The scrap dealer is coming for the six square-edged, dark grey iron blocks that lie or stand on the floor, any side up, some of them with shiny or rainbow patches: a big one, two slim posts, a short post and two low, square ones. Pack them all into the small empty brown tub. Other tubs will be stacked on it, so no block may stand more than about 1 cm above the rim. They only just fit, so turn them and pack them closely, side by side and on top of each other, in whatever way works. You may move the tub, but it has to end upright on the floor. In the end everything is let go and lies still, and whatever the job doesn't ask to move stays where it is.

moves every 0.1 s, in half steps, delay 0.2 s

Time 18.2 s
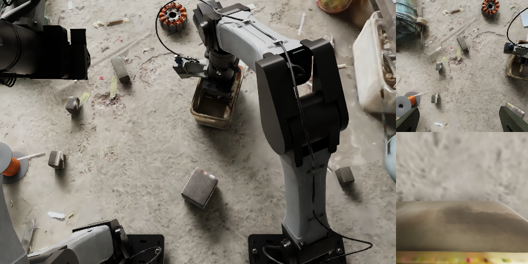C569 R515675341503600498528501596034 L447604316499587549600501501092

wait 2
R497488510504500502500
R493476519506500504500
R493468519506500502500
R495462512
R499454508
R499444508
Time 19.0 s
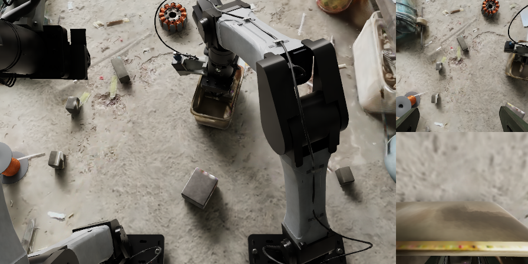C569 R514673342502600499528501596033 L447604316499587549600501501092

R500432504
R502422502
R506410498506508502500
R510400497508516503500
R512416495511530507525
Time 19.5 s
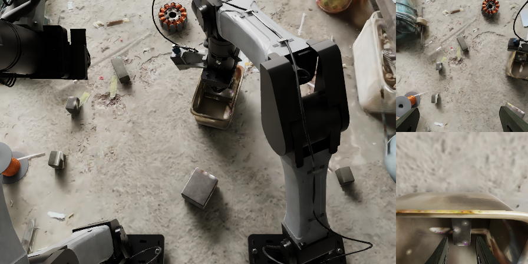C569 R515665341503600496528503596033 L447604316499587549600501501092

R515436491511544509525
R523458482507552510512
R536478469503558508500
R544490465503560508500
R545492461503562508500
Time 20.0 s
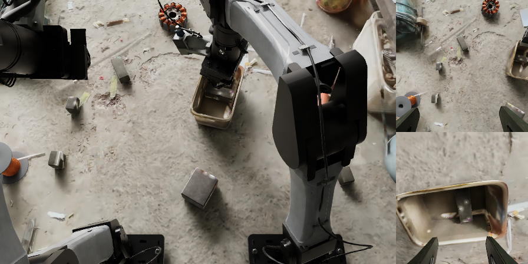C569 R516653339499600501545500590057 L447604316499587549600501501092

R549490454505562508500
R553488452507562510500
R558490448507562508500
R560492447507562508500
R558494448504560506500
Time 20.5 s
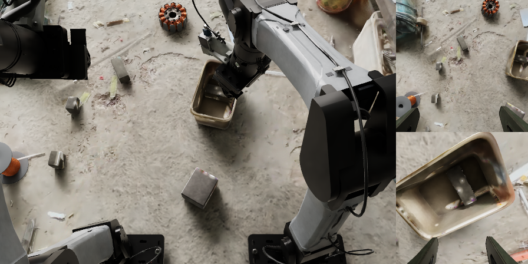C569 R523653333495600505570500571057 L447604316499587549600501501092

R558496448504560506500
R560498449506560506500
R562498449508560503500
R562498449508560501500
R562500449508562499500
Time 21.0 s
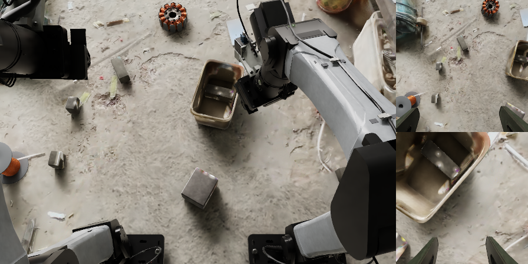C569 R534652323494599513592501540057 L447604316499587549600501501092

R566502449508562499500
R568504449508562497500
R568504449508562495500
R568504449508562495500
R569506451508562493500
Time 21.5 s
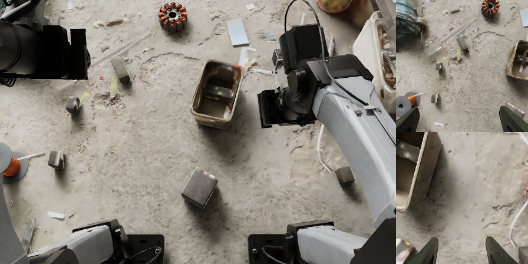C569 R544651314496598520600503506057 L447604316499587549600501501092

R568506449508562493500
R570506449508562493500
R570506447507562491500
R570508443505560492500
R570510441503560490500
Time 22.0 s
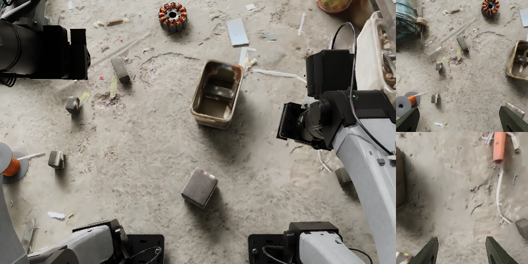C569 R555650306505596527596503471057 L447604316499587549600501501092

R570510441503560490500
R568510441503560490500
R564510443503562490500
R558510446503562488500
R553510450501562488500
